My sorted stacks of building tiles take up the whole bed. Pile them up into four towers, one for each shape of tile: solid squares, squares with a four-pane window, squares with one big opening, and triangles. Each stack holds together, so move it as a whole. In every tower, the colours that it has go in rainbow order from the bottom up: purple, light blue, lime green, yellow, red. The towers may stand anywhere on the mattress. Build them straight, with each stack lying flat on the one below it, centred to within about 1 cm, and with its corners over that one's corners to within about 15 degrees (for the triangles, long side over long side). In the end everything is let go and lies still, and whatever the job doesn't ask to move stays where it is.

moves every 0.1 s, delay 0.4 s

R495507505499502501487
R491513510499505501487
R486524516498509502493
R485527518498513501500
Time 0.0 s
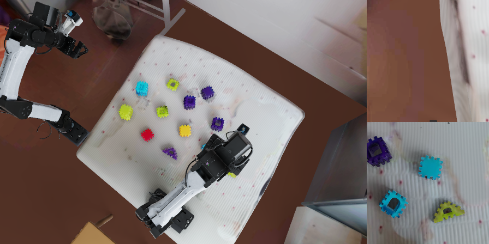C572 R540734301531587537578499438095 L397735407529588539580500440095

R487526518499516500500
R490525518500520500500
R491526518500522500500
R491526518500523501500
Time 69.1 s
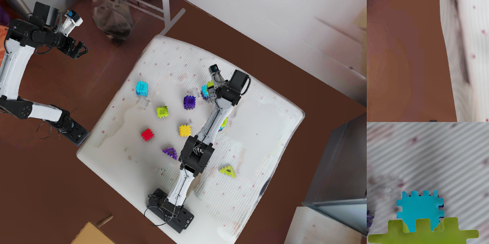C572 R534774379476579556591499540049 L397735407529588539580500440094

R494499505503497503490
R494497504503497503490
R493497503502497503490
R493497502502497503490
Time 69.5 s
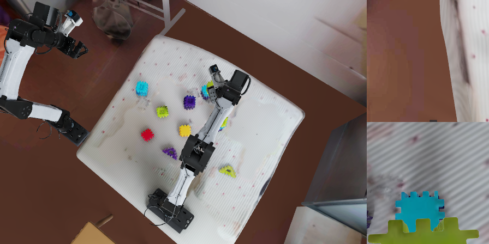C572 R534776379475579556591500541049 L397735407529588539580500440094

R493497502502497503490
R493497502502498503490
R493497502502498503490
R493497502502498503490
R494498502502498503490
R494498501502498503490
R494498501501498503490
R494499500501498503490
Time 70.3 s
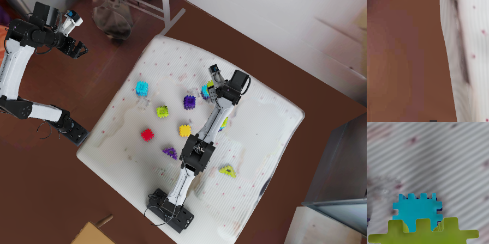C572 R534776380476579557591499541049 L397735407529588539580500440094

R494499500501498503490
R494499500501498503490
R494499500501498503490
R495499500501498503490
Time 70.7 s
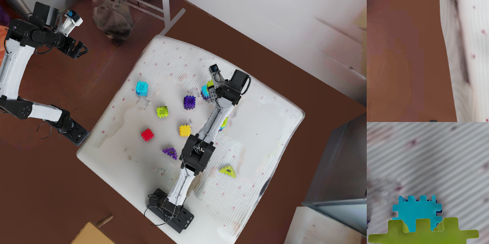C572 R534776380475578557591499541049 L397735407529588539580500440094

R495499500501498503490
R494499500500498503490
R494500500500498502490
R495499500
R495499500
R495499500
R496499500
R496499500
R492503506
R488507512
R489507512
R488507514501499502490
R491505513
R493504512
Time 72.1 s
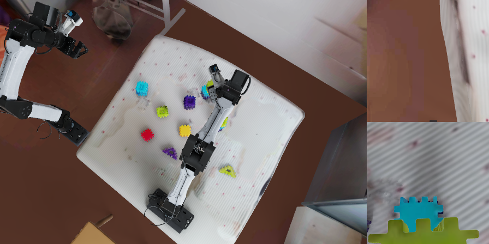C572 R533777380474578557591500542049 L397735407529588539580500440094

R494505511
R494504508
R495507506
R496509504
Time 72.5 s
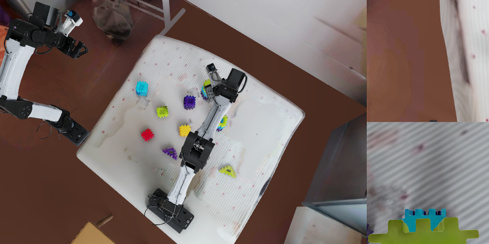C572 R530779383473578557590500543049 L397735407529588539580500440094

R496511503
R495514501
R495512501
R495509501
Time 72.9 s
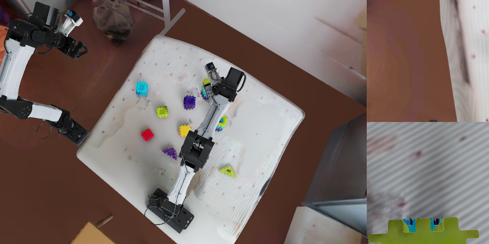C572 R530780385473577558591499543049 L397735407529588539580500440094

R495506501
R495505501
R495506500
R495505500
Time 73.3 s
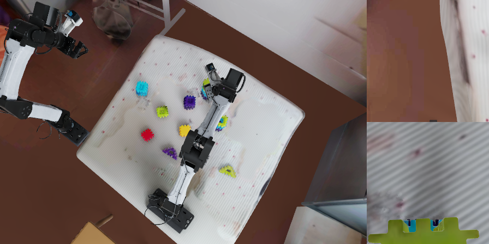C572 R530782385473577558591500542049 L397735407529588539580500440094

R495506500
R495505500
R495506500
R495506500
R495505500
R495505500
R495505500
R495505500
R495506500
R495505500
R496505500
R497504499
R498504499
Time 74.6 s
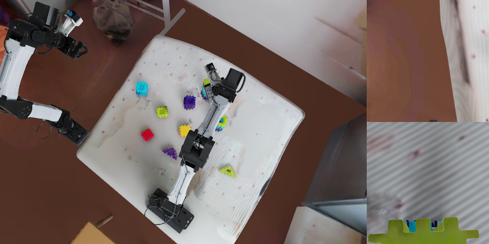C572 R530782386473577558591499542049 L397735407529588539580500440094

R498504499
R498503500
R498503500
R498503500
R498503500
R498503500
R498503500
R498502499
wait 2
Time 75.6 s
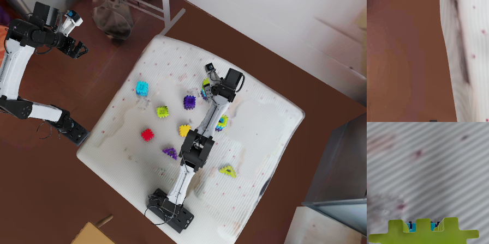C572 R529783386473577558591500542049 L397735407529588539580500440094

hold
hold
hold
hold
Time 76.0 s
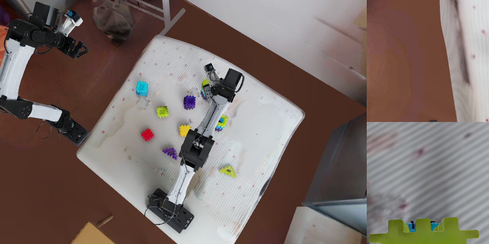C572 R529784385472577557591501542049 L397735407529588539580500440094

R500498500
R500498501
R499501501
R499503501500500501490
R499503501500500501533
R499502501500500501533
R499502501500500501523
R498502500
R498503500
R498503499
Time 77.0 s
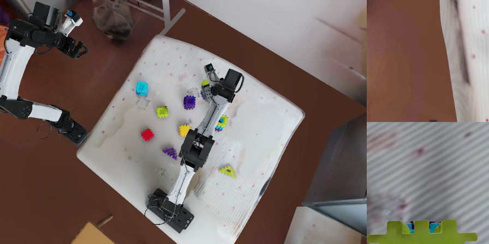C572 R529784386473577557591501542080 L397735407529588539580500440094

R498492499
R498482499
R498461499499501501500
R498442500
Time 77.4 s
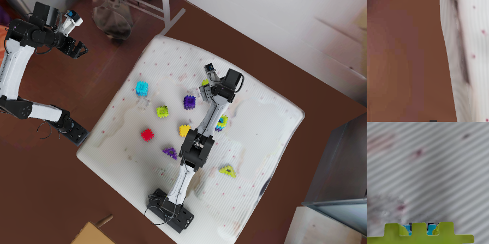C572 R529784386473577558591501542080 L397735407529588539580500440094

R489443498498504501500
R478456492495507502500
R463484486491509504500
R456493485491511502500
R456486487496512500500
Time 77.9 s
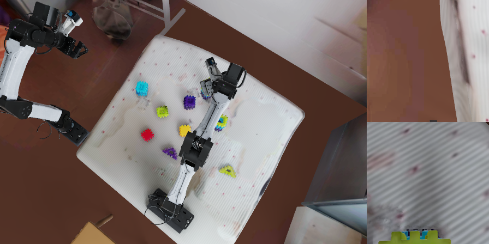C572 R530770388474575561591497541080 L397735407529588539580500440094

R474476495502511497500
R480475500505512496500
R478482501505514496500
R472490498503516496500
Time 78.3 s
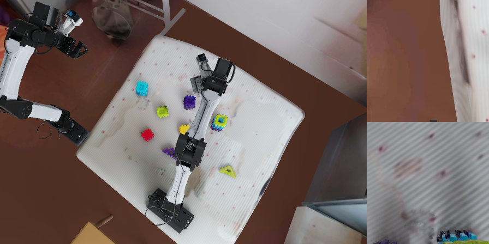C572 R514769385474581553593507535080 L397735407529588539580500440094

R476488500503513496500
R475484503505513496500
R477483503506515496500
R474486500505517496500
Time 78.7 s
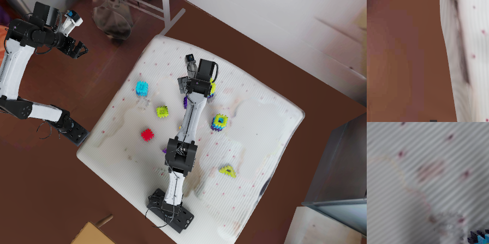C572 R504769383480582554596506526080 L397735407529588539580500440094

R479484501505514497500
R477483502505514497500
R478485501505516497500
R474487499504518497500
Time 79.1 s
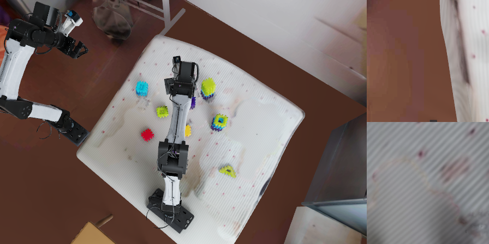C572 R493771383486583554598504519080 L397735407529588539580500440094

R479486499505515498500
R477486499505515498500
R478488500504516498500
R475490500504517497500
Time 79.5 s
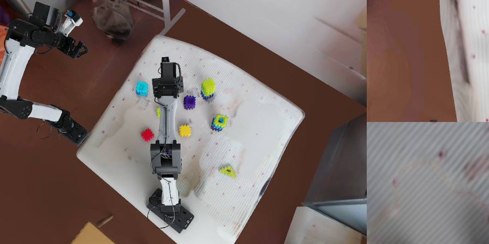C572 R480773383494584554600502508080 L397735407529588539580500440094

R480490501504514497500
R478495502503514498500
R479502504501515497500
R476508505500516497500
